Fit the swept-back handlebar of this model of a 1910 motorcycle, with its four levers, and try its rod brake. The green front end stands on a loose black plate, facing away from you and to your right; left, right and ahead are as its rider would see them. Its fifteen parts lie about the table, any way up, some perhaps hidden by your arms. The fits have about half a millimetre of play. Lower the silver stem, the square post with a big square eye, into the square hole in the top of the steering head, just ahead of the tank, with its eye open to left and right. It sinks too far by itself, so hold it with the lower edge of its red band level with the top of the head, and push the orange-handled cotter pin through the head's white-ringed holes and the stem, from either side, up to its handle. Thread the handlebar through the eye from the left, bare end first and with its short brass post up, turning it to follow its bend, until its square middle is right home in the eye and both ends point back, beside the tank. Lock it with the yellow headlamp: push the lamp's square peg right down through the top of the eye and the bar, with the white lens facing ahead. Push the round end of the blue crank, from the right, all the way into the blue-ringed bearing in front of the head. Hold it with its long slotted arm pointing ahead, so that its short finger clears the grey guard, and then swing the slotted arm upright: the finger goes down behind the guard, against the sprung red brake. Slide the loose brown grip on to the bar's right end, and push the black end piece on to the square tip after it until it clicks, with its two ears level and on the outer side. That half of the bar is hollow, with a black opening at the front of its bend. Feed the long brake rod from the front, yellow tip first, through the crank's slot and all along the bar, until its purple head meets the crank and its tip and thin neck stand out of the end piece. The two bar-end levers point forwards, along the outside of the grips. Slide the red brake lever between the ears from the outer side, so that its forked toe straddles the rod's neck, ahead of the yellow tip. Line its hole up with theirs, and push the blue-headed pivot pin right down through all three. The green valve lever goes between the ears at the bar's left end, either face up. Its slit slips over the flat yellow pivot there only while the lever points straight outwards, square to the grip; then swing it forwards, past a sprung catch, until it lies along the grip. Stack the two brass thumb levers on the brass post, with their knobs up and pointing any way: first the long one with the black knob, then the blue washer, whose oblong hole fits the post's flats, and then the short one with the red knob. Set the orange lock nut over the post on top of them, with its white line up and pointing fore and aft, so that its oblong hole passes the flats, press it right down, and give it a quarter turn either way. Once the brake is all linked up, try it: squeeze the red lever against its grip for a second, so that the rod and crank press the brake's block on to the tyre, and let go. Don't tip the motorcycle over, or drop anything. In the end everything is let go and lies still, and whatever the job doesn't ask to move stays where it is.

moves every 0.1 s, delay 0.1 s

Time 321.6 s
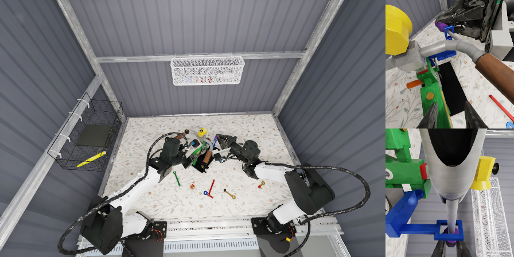C551 R529674376429499571500400498014 L504680353571548551551515415034

R496500493
R496500494
R495500495
R495500496
